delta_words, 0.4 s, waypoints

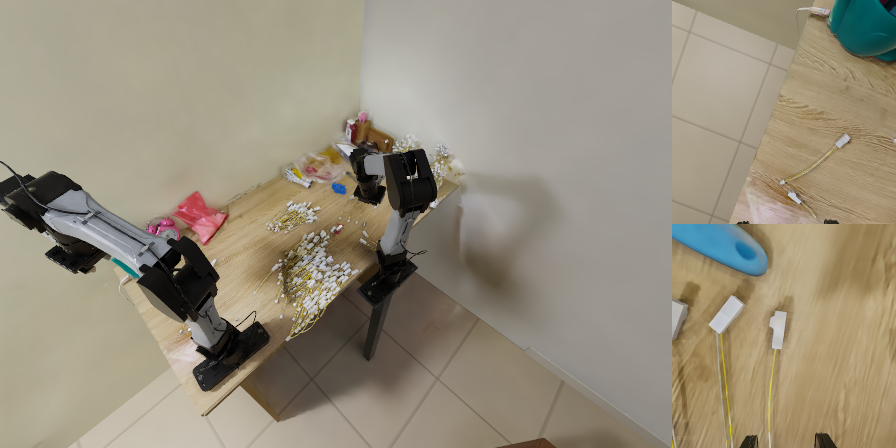R 137 753 779, 24 92 31, 88 -7 -46, 27. L -530 534 362, -33 94 14, 39 0 92, 34. Camera 829, 0 75 66, 100 0 0

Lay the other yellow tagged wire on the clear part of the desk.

R right 17 down 14 away 35 tipaway 5 cw 7 tipleft 1 open 1 L right 0 close 1
